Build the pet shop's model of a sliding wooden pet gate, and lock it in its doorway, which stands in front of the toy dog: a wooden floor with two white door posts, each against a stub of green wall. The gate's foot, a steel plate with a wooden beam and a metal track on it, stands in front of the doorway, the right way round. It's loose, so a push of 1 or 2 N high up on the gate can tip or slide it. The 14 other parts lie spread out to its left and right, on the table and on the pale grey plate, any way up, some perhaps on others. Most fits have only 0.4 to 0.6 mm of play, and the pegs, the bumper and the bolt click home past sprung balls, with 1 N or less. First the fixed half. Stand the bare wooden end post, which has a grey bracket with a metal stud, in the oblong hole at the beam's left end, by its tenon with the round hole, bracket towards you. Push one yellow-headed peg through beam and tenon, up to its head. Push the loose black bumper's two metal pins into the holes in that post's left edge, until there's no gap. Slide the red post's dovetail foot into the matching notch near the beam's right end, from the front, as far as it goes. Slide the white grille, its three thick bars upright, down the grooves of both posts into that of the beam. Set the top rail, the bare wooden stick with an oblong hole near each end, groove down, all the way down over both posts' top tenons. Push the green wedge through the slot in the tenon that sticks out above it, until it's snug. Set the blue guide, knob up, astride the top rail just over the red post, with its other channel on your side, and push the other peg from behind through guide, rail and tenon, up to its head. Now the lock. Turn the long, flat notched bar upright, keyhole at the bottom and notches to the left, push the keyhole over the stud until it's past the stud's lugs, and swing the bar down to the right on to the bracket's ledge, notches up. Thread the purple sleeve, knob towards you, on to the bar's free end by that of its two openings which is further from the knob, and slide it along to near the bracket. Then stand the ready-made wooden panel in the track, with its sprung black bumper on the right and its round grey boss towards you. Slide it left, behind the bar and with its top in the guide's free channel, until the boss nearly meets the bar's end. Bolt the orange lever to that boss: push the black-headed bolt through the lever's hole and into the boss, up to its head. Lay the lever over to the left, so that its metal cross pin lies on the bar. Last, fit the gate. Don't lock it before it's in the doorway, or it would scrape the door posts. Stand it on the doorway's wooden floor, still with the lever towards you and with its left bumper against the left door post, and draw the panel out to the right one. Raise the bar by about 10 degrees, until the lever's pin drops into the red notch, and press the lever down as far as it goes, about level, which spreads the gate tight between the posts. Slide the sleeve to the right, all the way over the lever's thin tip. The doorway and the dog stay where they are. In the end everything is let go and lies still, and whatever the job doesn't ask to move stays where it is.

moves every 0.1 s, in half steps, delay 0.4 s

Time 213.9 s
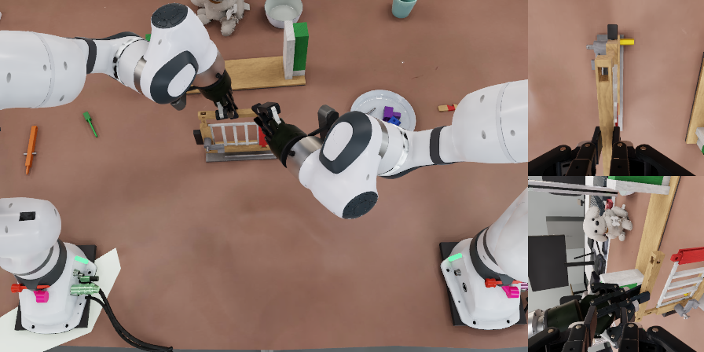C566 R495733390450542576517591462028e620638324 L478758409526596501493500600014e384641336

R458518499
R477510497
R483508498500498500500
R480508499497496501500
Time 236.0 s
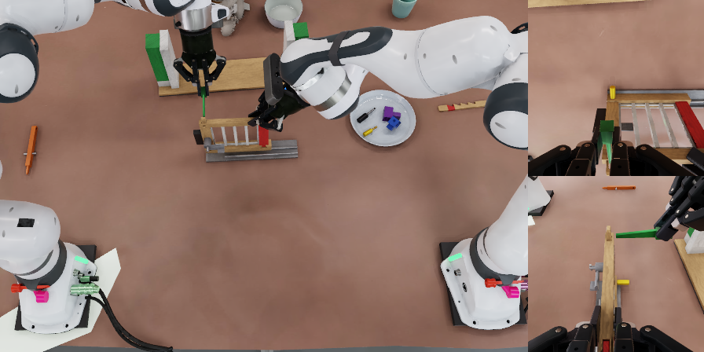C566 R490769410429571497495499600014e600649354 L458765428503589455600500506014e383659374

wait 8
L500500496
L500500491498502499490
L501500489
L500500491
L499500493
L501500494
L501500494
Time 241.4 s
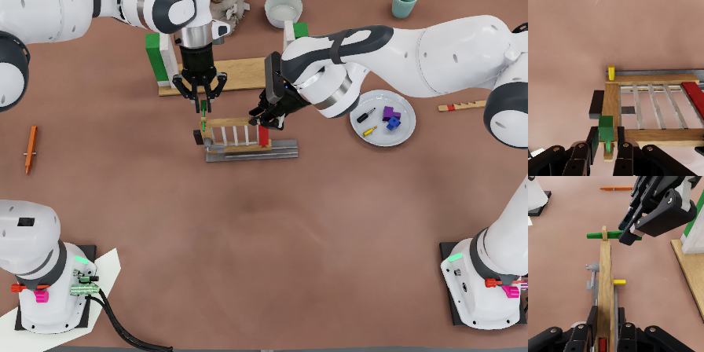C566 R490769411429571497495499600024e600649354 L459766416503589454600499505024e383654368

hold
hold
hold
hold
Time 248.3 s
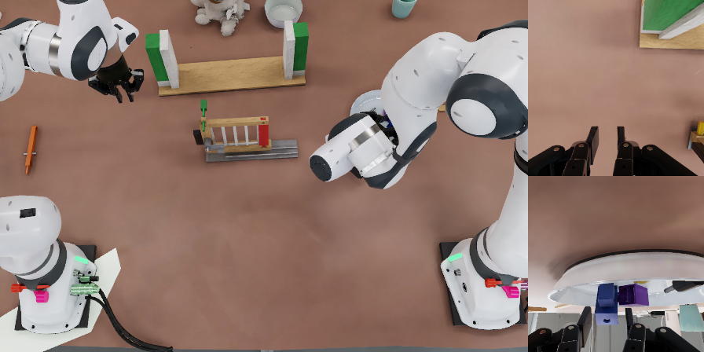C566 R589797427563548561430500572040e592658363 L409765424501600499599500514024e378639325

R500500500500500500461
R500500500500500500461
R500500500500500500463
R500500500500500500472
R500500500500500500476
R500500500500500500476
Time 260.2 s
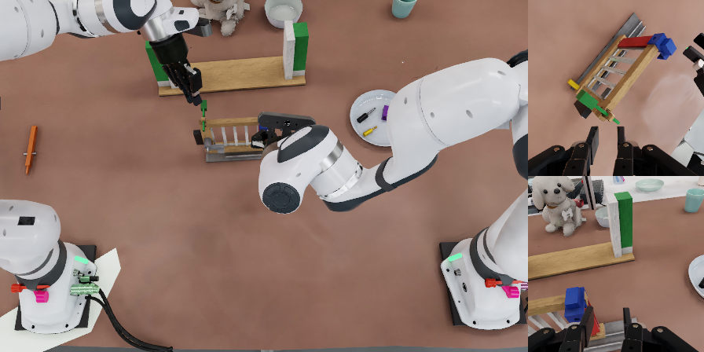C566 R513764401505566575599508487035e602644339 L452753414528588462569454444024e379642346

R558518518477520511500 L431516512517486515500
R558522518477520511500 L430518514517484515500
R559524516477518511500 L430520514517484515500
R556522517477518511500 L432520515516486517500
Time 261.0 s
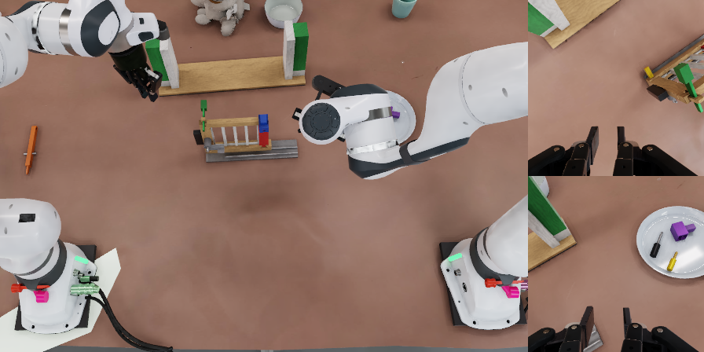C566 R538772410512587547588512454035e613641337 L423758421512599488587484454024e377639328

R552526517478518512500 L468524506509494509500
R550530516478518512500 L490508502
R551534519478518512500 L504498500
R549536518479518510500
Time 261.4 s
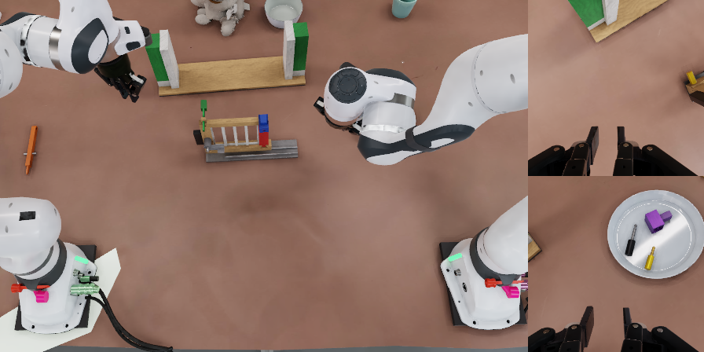C566 R550778414511594531579510440035e616640339 L410764424502600499592498462024e377639325

R526520511487510507500
R521520508490506506500
R521522506488508505500
R531528514487510507500
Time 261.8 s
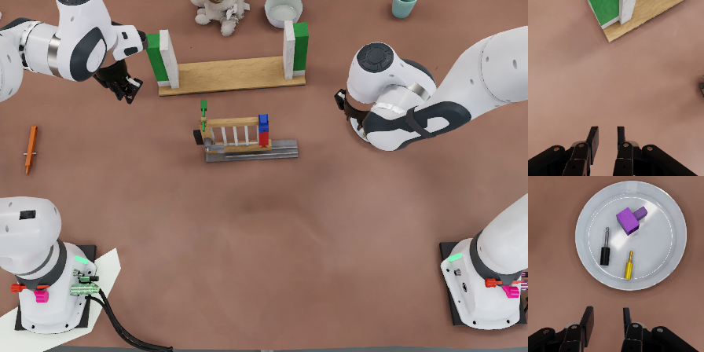C566 R561784417507599515569506428035e617641342 L409765424501600500593500462024e377639325

R514516512494506504500
R504510504494504504500
R508512502494504504500
R513516509494504504500
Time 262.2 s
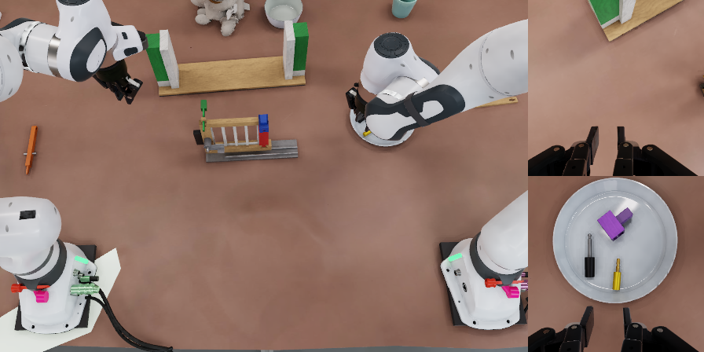C566 R567789419504600507564503423035e616642346 L408765424501600500593500462024e377639325

R512514508496504503500
R506510505496504503500
R508508506496504503500
R511512505495504502500
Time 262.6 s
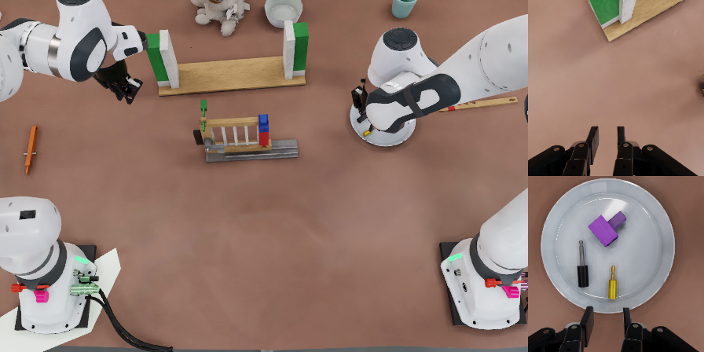C566 R570791420502600503562501421035e616642349 L409765424501600500593500462024e377639325

R506512505
R503506504
hold
hold
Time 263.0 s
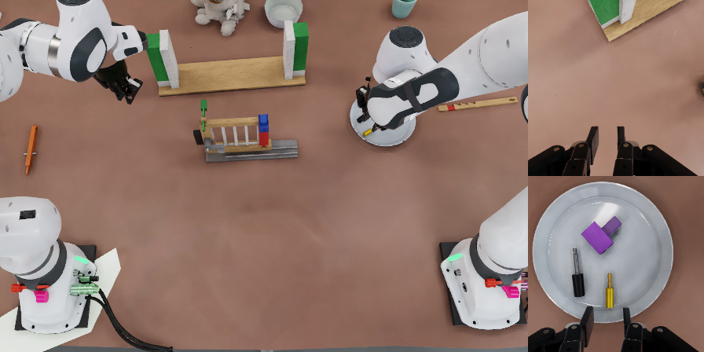C566 R572793421501600501559500419035e616643351 L409765424501600500593500462024e377639325

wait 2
R496520503499502502492
R495536502501502503492
R494540504501502503494
R496530503
R499518502
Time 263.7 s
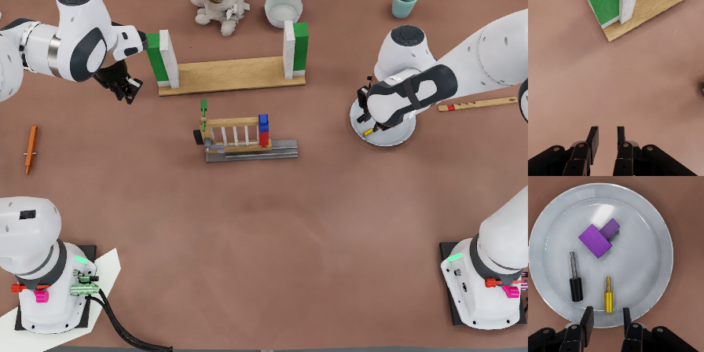C566 R572794421500600500559499419033e615644353 L409765424501600500593500462024e377639325

R499520502
R499518502
R499516502
R499514502
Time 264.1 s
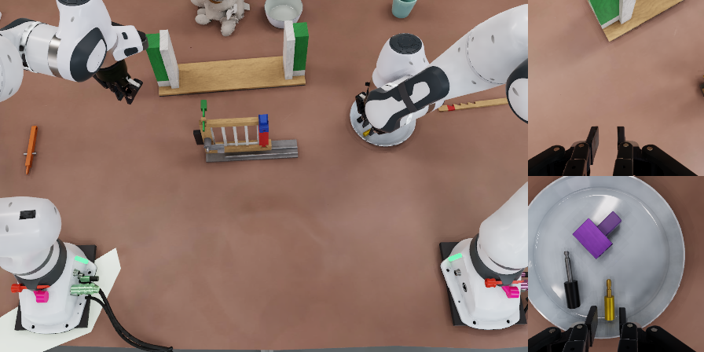C566 R571801421499600500558500418027e613646358 L409765424501600500593500462024e377639325

R499516502
R501514503
R501510503
R499504502
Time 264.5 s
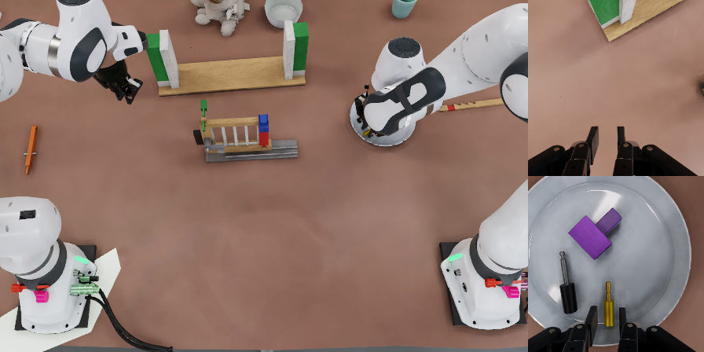C566 R571804421499600500558500418027e612648360 L409765424501600500593500462024e377639325

hold
hold
hold
R502502501500500500473
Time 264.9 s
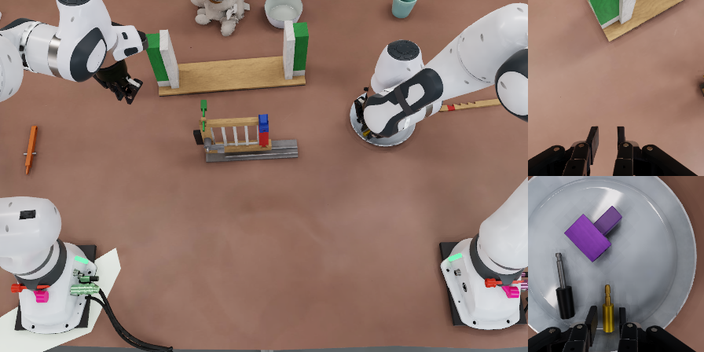C566 R571806421499600500558500418027e612649362 L409765424501600500593500462024e377639325

R500502500500500500473
R500502500500500500475
R500500500500500500485
R500500500500500500489
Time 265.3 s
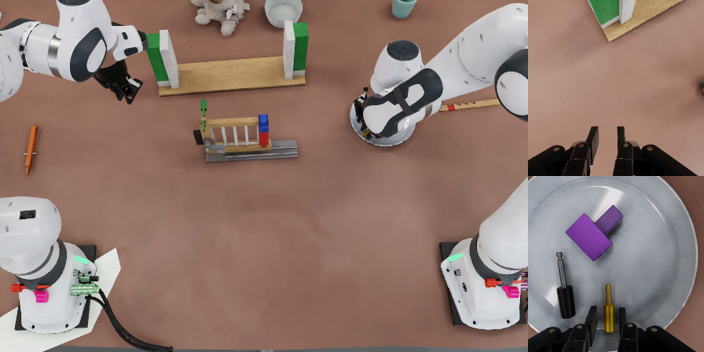C566 R571806421499600500558500418025e611649362 L409765424501600500593500462024e377639325

R500500500500500500489
R500500500500500500489
hold
hold
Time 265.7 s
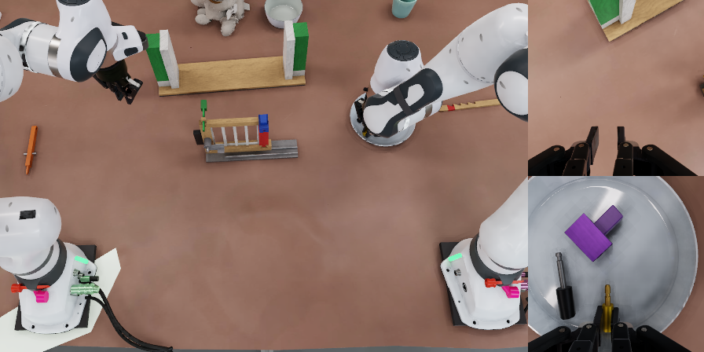C566 R571806421499600500558500418012e612648361 L409765424501600500593500462024e377639324

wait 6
R499486502 L525484495501510498500
R497472501 L547470490503522495500
R490446506496504503490 L564462483504528493500
R483432507494508504490 L558468482503528495500
R470434516491510504490 L559478485503528495500
R463444520489512504490 L565480486504528493500
R459450524488514505490 L566482484504530493500
R461448525488514505490 L564486483504530493500
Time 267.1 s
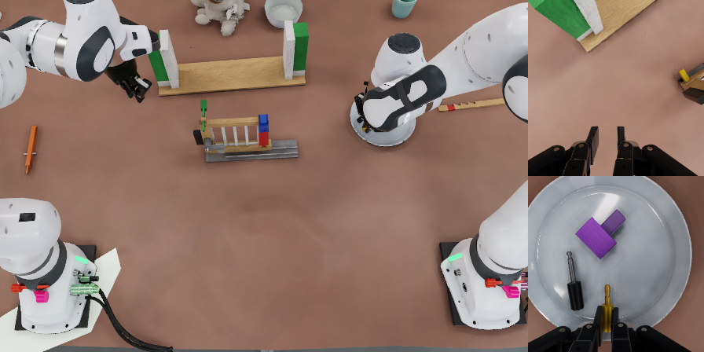C566 R570799423498600499556500417012e613647358 L418760422504600502585498448024e378639321

R461448523488514505490 L564488485504530493500
R459448520488514505490 L567490487504530493500
R456450520488516505490 L567494487504530493500
R454450519486518506490 L568496485504530493500
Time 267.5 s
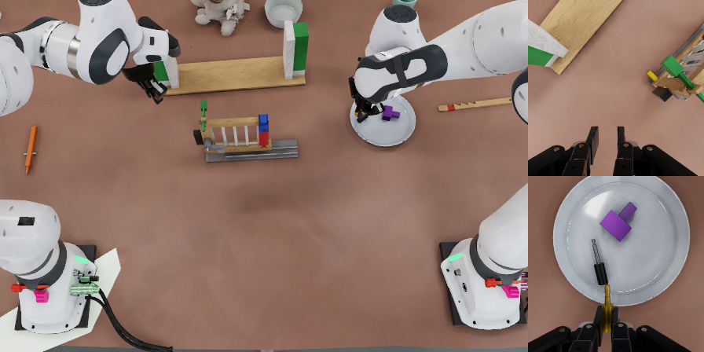C566 R562786428494600492547496412012e614645355 L433756419510599504569496428024e378639320

R451452518483522507490 L568498485504530493500
R449454517482524509490 L568498485504530493500
R445456515482524509490 L567500487504530493500
R444456512482524509490 L567504487504530493500
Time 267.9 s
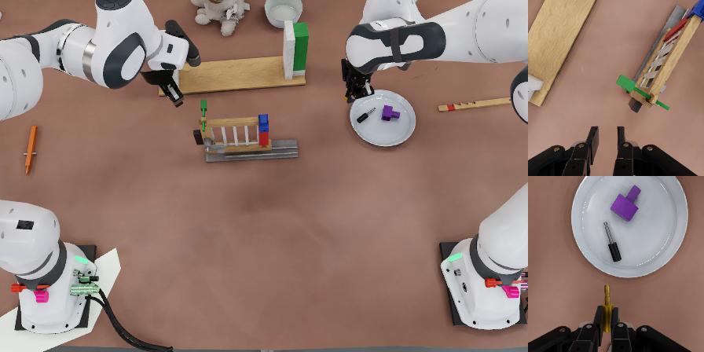C566 R553775433489598485536490407012e614646356 L447755415516599504551495414024e378639322

R441456510479526510490 L567510487504530493500
R442460509478528512490 L567512487504530493500
R443464507478528512490 L563520487503528495500
R444466505479530510490 L563524487503528495500
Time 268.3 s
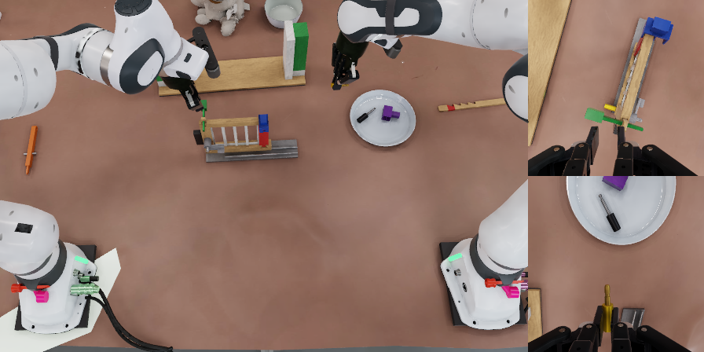C566 R542766436480595476519480404012e613648360 L460755412521598503530496405024e380639326

R445466503479530510490 L537516494502516496500
R445470503479528510490 L511504501
R448474501478528512490 L495494502
R448476501480528512490 L499496497
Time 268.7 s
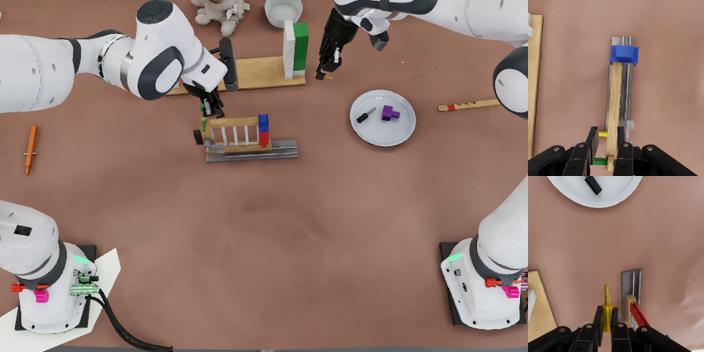C566 R531759438467589468500466406012e611650364 L474759409526597500508498400024e382640333

R452478498480528512490
R452480498481530511490
R451486495481530511490
R454488494481530511490
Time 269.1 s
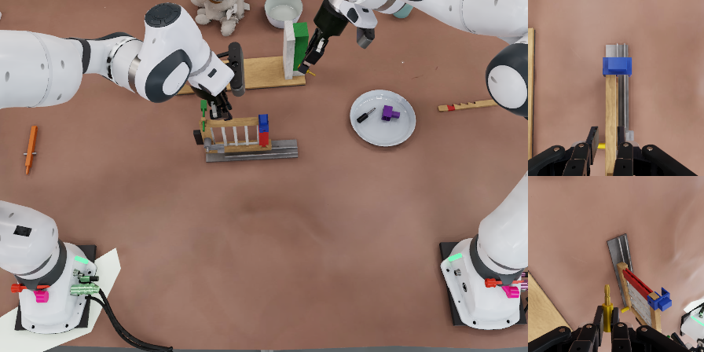C566 R520754438454581463483452414012e610652367 L475760409526596500507498400024e383641336

R457492492479530510490
R459492493481530511490
R460496491481528511490
R461498489481530511490
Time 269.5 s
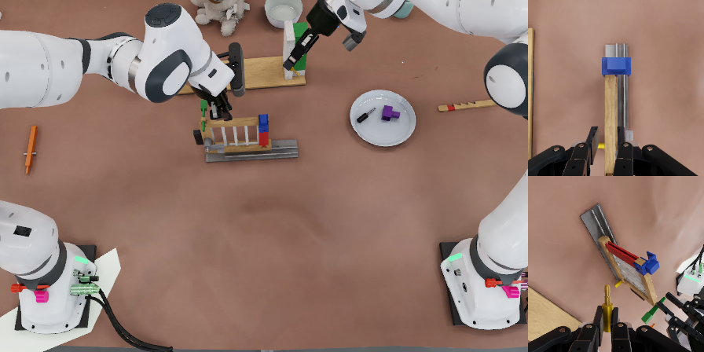C566 R510751438441572464469438428012e609653367 L475759409526596500507498400024e383640336

R465502489481530511490
R466506487481530511490
R471510483481530511490
R472512484481530511490
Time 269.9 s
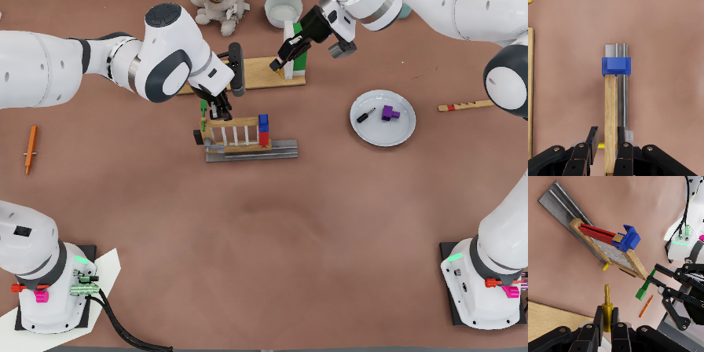C566 R502750437429563468459426446012e609653367 L475759409526596500507498400024e383640335

R480524478481530511490
R486534475483530512490
R495544475486526511490
R500542478489520508490
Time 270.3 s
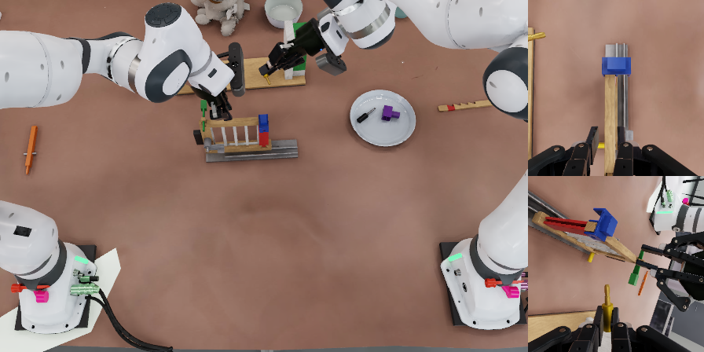C566 R496753434419553477455417467012e608652366 L475759409526596500507498400024e383640335

R501532485492516507490
R502514492496510504490
R500512491496506503490
R501512494496508503490
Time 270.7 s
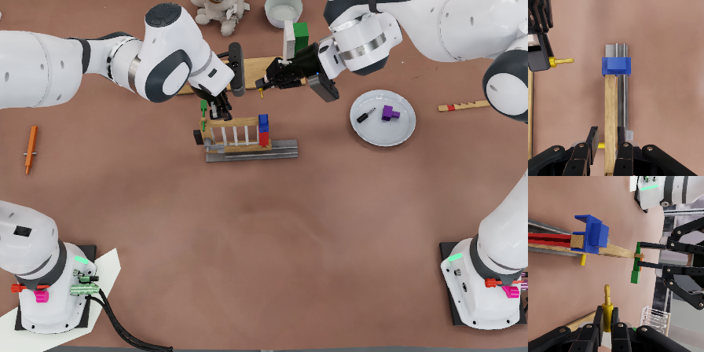C566 R495762429412546486456412486012e607653366 L475759409526596500507498400024e383640335

R500518491496508503490
R500514491496506503490
R500508496496506503490
R500508496498506504490
